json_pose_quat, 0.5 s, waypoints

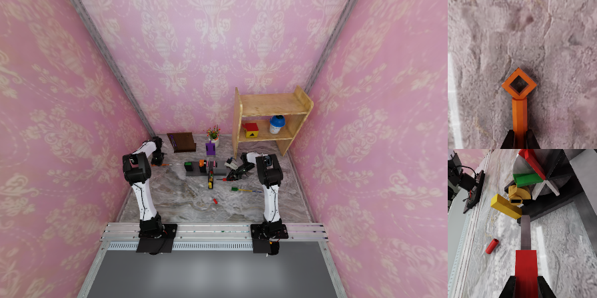R 298 -85 56, -35 82 -45, 75 -5 -66, 19. L 434 433 15, -1 25 -97, 100 1 0, 11. Camera -111 -54 898, 62 0 -79, 0 -100 0
{"right": {"position": [0.298, -0.085, 0.056], "rotation": [0.515, -0.719, -0.458, -0.084], "gripper": 0.019}, "left": {"position": [0.434, 0.433, 0.015], "rotation": [0.091, -0.697, -0.705, -0.088], "gripper": 0.011}}

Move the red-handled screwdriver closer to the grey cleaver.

{"right": {"position": [0.292, -0.081, 0.064], "rotation": [0.540, -0.714, -0.441, -0.066], "gripper": 0.007}, "left": {"rotation": [0.091, -0.697, -0.705, -0.087], "gripper": 0.002}}
